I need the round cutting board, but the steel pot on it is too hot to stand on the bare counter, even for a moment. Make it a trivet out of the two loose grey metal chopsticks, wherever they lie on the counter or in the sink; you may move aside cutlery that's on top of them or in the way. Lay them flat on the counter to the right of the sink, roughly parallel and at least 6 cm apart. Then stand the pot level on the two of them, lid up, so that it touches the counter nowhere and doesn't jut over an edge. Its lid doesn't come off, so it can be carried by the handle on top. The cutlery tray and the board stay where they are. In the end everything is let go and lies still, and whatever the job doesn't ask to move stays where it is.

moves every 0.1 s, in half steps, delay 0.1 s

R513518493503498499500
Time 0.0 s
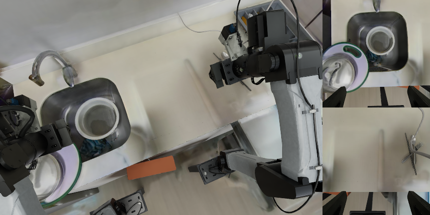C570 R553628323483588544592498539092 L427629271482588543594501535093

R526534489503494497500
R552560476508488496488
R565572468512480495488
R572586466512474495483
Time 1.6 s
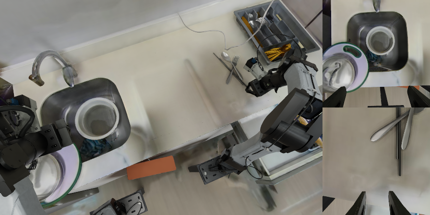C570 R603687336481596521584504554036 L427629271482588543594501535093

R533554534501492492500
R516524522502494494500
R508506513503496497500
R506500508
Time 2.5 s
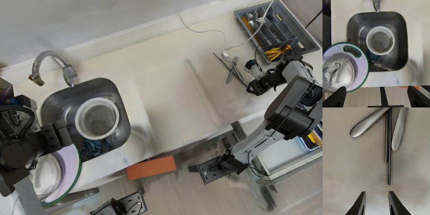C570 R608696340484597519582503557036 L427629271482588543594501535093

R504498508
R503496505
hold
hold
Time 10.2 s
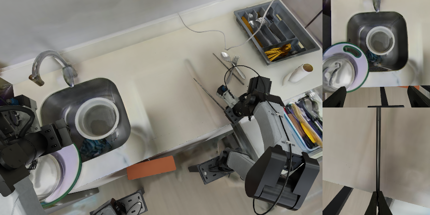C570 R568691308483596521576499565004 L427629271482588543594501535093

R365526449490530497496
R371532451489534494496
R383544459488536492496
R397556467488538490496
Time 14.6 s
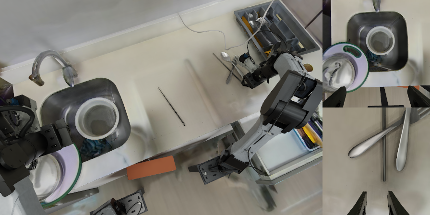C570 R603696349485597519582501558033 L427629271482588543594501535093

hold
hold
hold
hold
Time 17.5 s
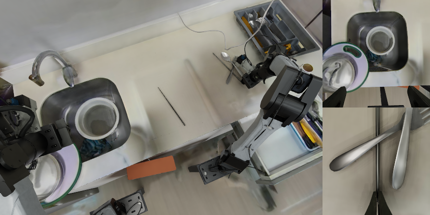C570 R604705354484596521580500560004 L427629271482588543594501535093

R508508475492502499496 L485512487499504502500
R520502469490502497496 L470524476499508502500
R537502449490502497496 L447546454500516506485
R551502430489500494496 L437556440503526509485
R560502416490500493496 L434562431505534510480
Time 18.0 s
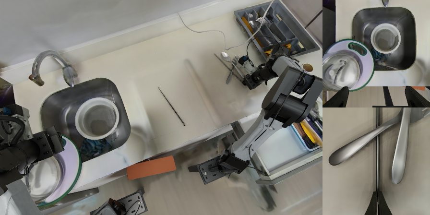C570 R608705350483596521581502559004 L416637263480589541593503538078

R560502410490498491496 L433566433507542513486
R558500409490496491496 L431568438507548513480
R558500409490496491496 L431570440508550513486
R559498407492496491496 L424574442508552513486
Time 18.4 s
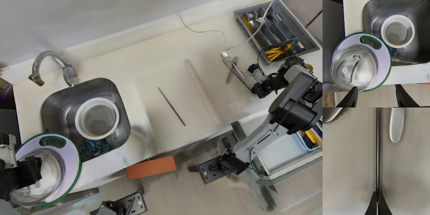C570 R617705338483597520582502558004 L402648248480588543596508528052

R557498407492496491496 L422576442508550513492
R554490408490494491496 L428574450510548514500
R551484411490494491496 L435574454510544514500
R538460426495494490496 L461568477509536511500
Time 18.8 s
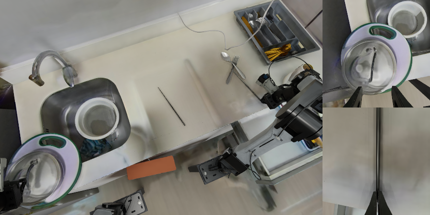C570 R625705327483597519582504557004 L389660237484587547598511514045

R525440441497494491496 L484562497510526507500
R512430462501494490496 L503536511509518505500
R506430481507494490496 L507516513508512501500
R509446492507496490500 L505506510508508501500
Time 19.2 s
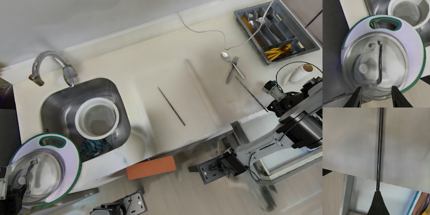C570 R627699317482597515581506558000 L385669234486586549599515502045

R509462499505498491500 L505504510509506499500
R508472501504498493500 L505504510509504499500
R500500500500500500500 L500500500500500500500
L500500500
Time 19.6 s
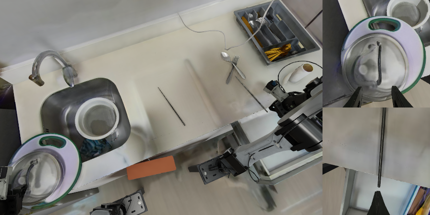C570 R627698316483597515580505559000 L385669234486585550599516501045

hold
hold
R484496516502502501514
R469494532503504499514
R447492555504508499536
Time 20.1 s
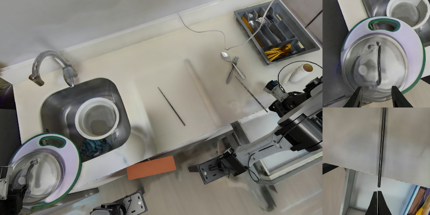C570 R626698317483597515581505559013 L385669234486585550599516501045

R429486572507512498527
R435480567509514499513
R445474556509516499500
R471472533507514498500
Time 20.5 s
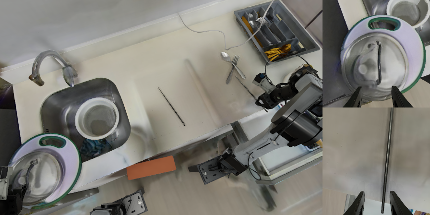C570 R616699328483597517581504558039 L385669234486586549599516501045

R486474517505512497500
R496476507505508497500
R498476506505506497500
R498476508508504496500
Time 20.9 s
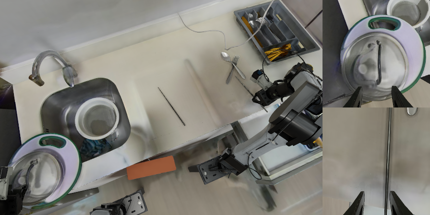C570 R614699329483597517583505555039 L385669234486586549599515501045

R498476508508502496500
R498480506505502497500
R497488503
R497498501
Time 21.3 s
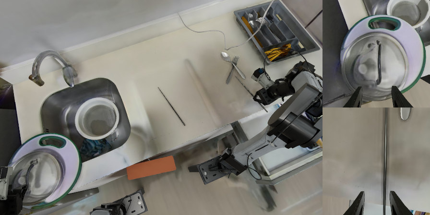C570 R615696330485597520584502554039 L385669234486586549599515501045

hold
hold
hold
R501516504
R503536509
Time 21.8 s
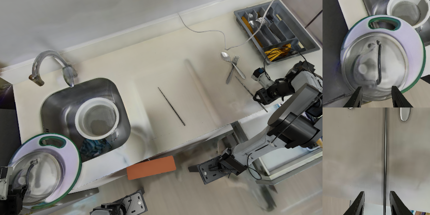C570 R615696330485597520584502554039 L385669234486586549599515501045

R505548510
R503558505
R499560497492500506500
R497556495492500506500
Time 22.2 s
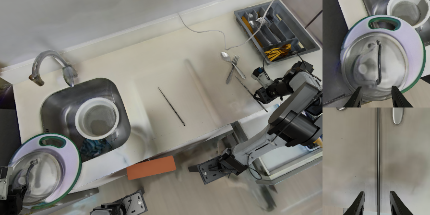C570 R616700333487596523584498554039 L385669234486586549599515501045

R497550497492500504500
R499548497492500504500
R495544494492500506500
R497538491492500506500
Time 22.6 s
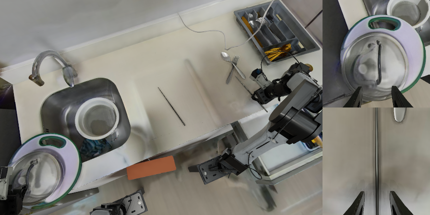C570 R616703334487596523584498554039 L385669234486586549599515501045

R497532491492500504500
R496530492492500504500
R497530491492500504500
R496530492492500504500
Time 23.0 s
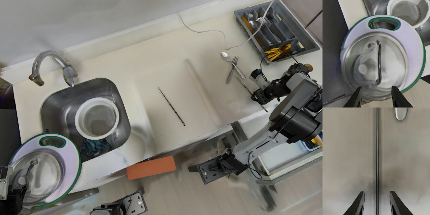C570 R616704334487597522584499554039 L385669234486586549599515501045

R498524493494500505500
R499514496
R499510496497500501460
R499510496497500501460
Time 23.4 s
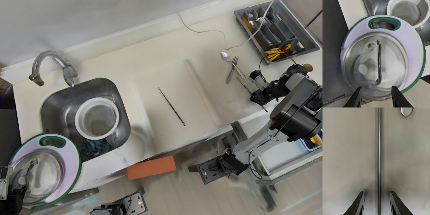C570 R616706333485597521584501554027 L385669234486586549599515501045

R500512494496500501485
R500512494
R502510494
R502510494
R502510494
R502510494
R502494494
R502478494
R502452486
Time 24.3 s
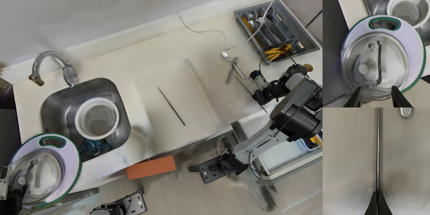C570 R615706332484597520584503554004 L385669234486586549599515501045

R508428482
R514420483507500492496
R520416490512500487496
R523432499515500486496
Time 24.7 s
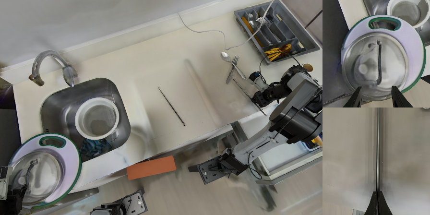C570 R612700328481597516584508553004 L385669234486586549599515501045

R520452502512498489496
R516464503507498490496
R514468502507498492496
R514468502507498492496
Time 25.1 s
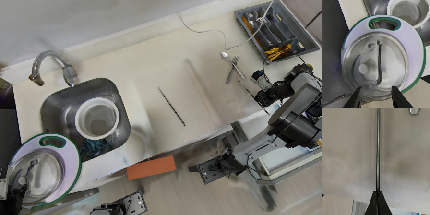C570 R613698328482597518584506553004 L385669234486586549599515501045

R514468502507498492496
R513472504507498492496
R511478504506500494496
R508488502
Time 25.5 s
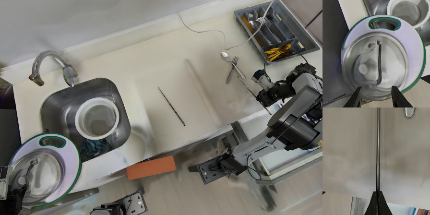C570 R614695328484597520584502554004 L385669234486586549599515501045

R505494504
R503496503
R503498503
R503498503
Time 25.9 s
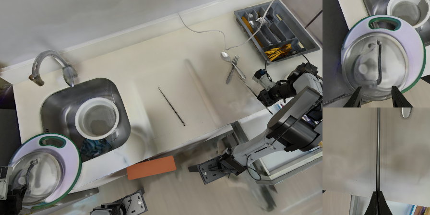C570 R615694328485597521584501554004 L385669234486586549599515501045

hold
hold
hold
hold
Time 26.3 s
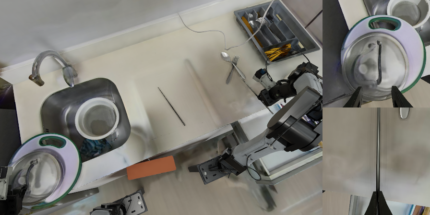C570 R615694328485597521584501554004 L385669234486586549599515501045

R477496499 L504512514504496499500
R457492497501500503496 L509524526507492498500
R414492492 L514546536506492494500
R374500487500502506496 L521566540505494485500
R351510488498504506496 L518574537503496484500
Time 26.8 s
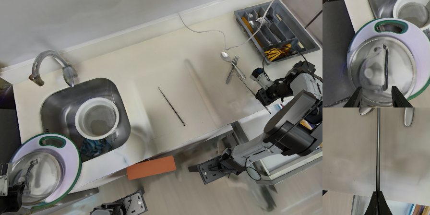C570 R605691328486596523583499556004 L382671238479583551597523504045

R349516486494508505496 L517576533502496482500
R350520484492510506496 L518574523500496479500
R355524481490514505496 L520570515498496479500
R357526480489516503496 L523558507498496480500
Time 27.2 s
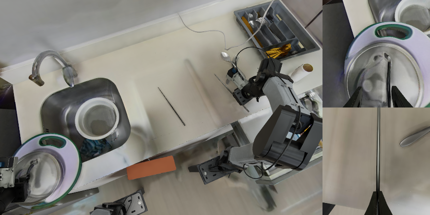C570 R580691328484596524580498560004 L381676243478582552597522505045

R360526479489518501496 L522550503497498482500
R362528477489518501496 L523546499497498484500
R367532477491520501496 L521546498497500484500
R388544481492520499496 L523544499497500484500
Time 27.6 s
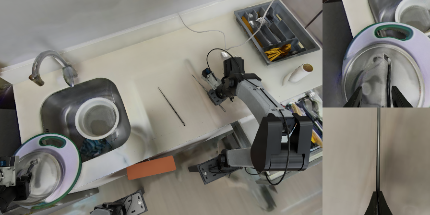C570 R554692328484596523579499561004 L381676243478582553597522506045

R407558487490520499496 L521544498497500484500
R449572490487518496496 L519536500496500486460
R479578493485516495496 L511522499498498493460
R499568496487512494496 L504508499499498497479
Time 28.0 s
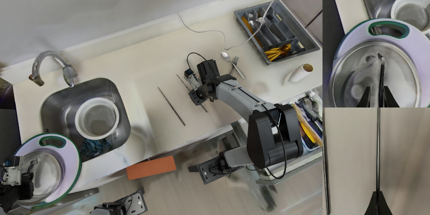C570 R541697330483596524582500557004 L383681243484584552599516505006

R501562492489508494496 L503504497499498497494
R502548486489506494496 L503504497499498497495
R502538482490504497496 L503504499499498497495
R503534478490502497534 L503504499
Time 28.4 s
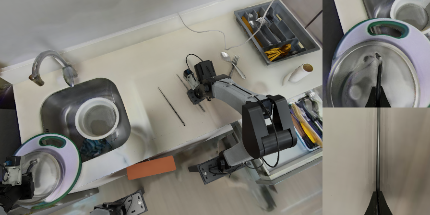C570 R541701332484596524584500555004 L383681243484584552599516505006

R503532478490502497534 L503504497
R503534478489502496521 L503504497
R503534476489502496500 L503504497
R502528480490502497500 L503504499
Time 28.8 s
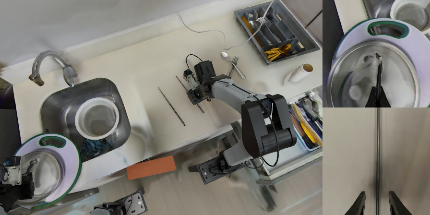C570 R541703331485596522584501554037 L383681243484584552599516505006

R500516485 L503504497
R500482494 L503504497
R503454497 L503504499
R504414501 L503504499
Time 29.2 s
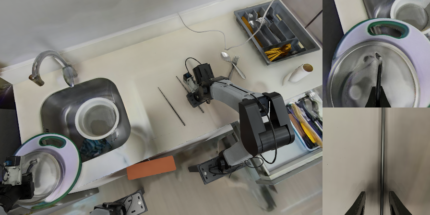C570 R542705326487598514584503554037 L383681243484584552599516505006

R500372521514500502500 L503504499
R529370534523500507500 L503504499
R566392531523500507500 L503504499
R609422520517498505500 L503498499
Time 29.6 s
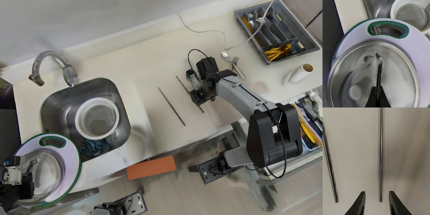C570 R548690326488598518586502551037 L383681243484584552599516506006

R628432513515492507500 L503492497
R634430515518488508500 L501474498
R631422516522482509500 L499454497
R625422517523480507500 L496440499
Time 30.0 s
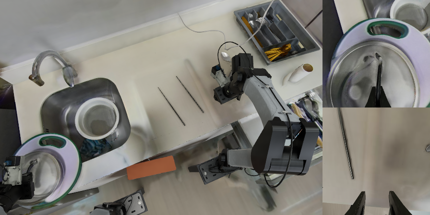C570 R570685325488598517589503546037 L384681243485585551599514506006

R622424518525478508500 L485426501501502509494
R595436518521478507500 L475428505503502516494
R572452519517478505500 L466434508505504523494
R533468515513480504500 L463436511509506526494
